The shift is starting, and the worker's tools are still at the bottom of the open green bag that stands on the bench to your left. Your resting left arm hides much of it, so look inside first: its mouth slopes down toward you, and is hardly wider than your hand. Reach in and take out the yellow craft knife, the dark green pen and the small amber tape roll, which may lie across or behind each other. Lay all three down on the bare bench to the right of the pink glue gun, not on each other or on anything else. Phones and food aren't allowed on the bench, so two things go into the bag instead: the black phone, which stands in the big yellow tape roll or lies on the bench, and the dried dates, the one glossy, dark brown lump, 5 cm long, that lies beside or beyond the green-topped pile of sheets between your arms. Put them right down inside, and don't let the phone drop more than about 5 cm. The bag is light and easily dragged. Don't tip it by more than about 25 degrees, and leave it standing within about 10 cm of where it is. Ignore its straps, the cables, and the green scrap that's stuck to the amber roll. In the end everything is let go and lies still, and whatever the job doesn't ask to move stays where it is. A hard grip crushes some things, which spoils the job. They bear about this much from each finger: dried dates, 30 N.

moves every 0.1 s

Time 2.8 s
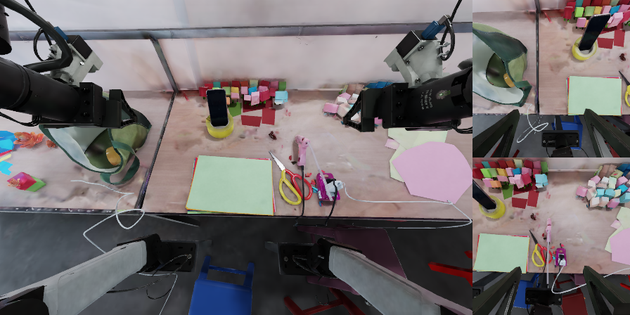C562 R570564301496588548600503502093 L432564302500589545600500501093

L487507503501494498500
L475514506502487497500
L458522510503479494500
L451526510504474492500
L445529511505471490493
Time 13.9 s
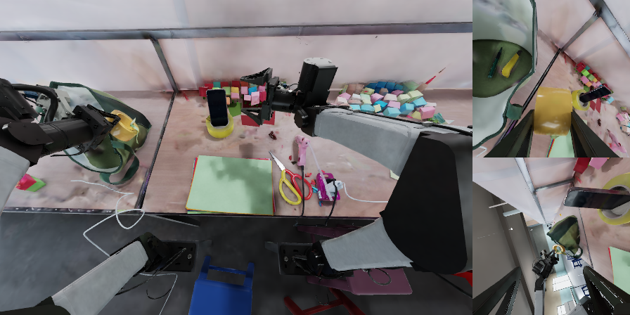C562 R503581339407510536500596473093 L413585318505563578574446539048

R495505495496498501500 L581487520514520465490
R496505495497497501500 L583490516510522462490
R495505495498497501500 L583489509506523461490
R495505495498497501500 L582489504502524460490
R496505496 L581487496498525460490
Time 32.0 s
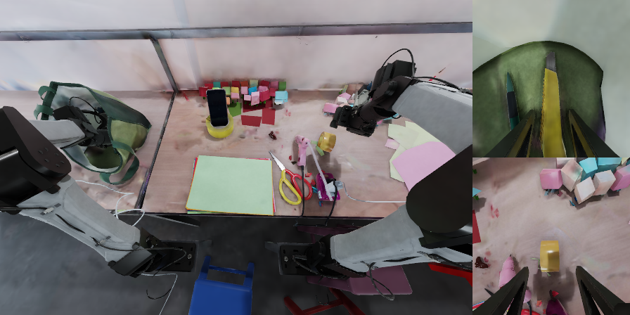C562 R597611335512590542593504464071 L375638343495581558598493518049

R501480504505500498500 L501505498
R501482504505500499500 L501505498
R501488503503500499500 L501505498
R500494502 L501504498
R500495502 L501504498
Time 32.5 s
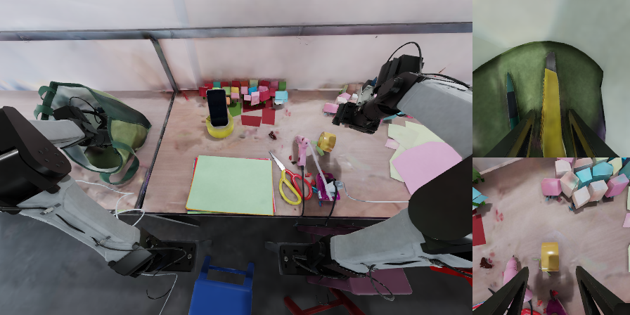C562 R597608335513589545593504465071 L375638344495581558598493518049

R500495502 L501504498
R500495502 L501504498
R500495502 L501504498
R500496501 L501504498
R500497500 L501504498
R500497500 L501504498
R500497500 L501504498499499498460
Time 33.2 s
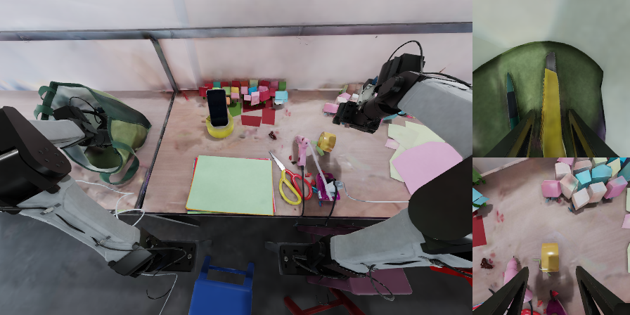C562 R597607335513588545593504465071 L375638344495581558598493518039

R500497500 L501504498499499498460
R500497500 L501503498499500499472
R500498500 L502503498499500499472
L502503498499500499472
L501503498
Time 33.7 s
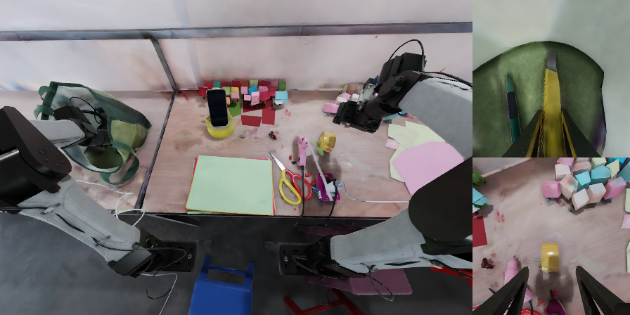C562 R597607335513588545593504465071 L375638344495581558598493519029

L502503498
R485497500501499507500 L501492498500500500490
R471493500502497513500 L500481497501500500490
R450488501504496523500 L500473495503498499490
R435484503506496530500 L500466493504496498490
R420483504506495536509 L499457490506495497490
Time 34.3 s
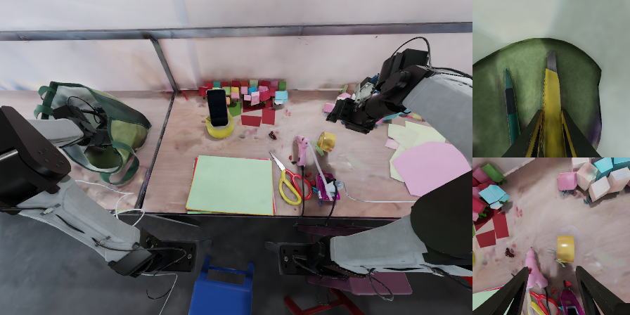C562 R586603334496588547592522467073 L376637342496582557597490521029

R413482503505494540509 L499449489508494498490
R411483500503494542509 L498443487509493499490
R410485496501494543505 L495443484508492499490
R409487493497495544508 L495445480507492500490
R409488491494494545506 L495447478506493502490
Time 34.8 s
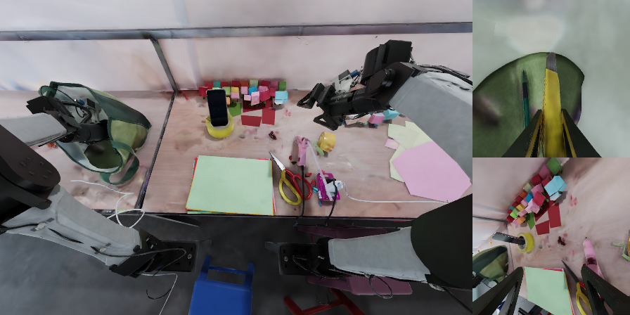C562 R555594337454571554574564479088 L376623339494579561595486528029

R411488489491494545505 L497448476506493503490
R412487487488493544500 L497447474505493504490
R415486484485493542500 L500447469504493505490
R418487482482492541500 L501447466504492506490
R425489480479492537500 L506447461504492505490
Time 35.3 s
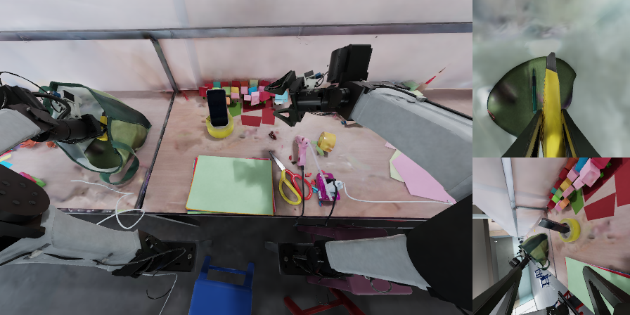C562 R523585339422540548538592485091 L377607330488577562593488534029

R431492479476491534500 L510448458504491504490
R440497480475491529500 L518451456505491502490
R448503482474491525500 L524452456506492500490
R459512485474492519500 L533457460508493495490
R468520488475493514500 L538460465510494492490
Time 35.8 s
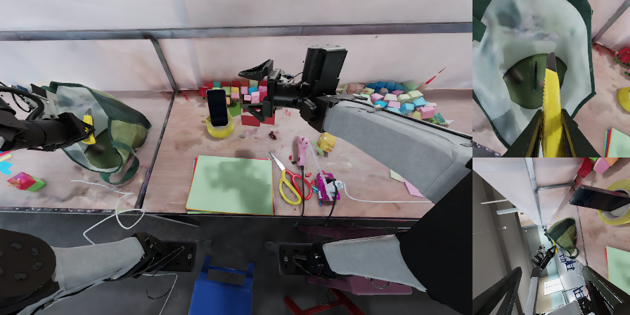C562 R502575336408515537507597479091 L387591315484575564590484541029

R479525491478495508500 L546466477513495487490
R487527492483496504500 L551470486515497484490
R491526493487497501500 L557476497515498479490
R492525494490497500500 L564481505515500475490
R492525494491497500500 L568486511513501472490
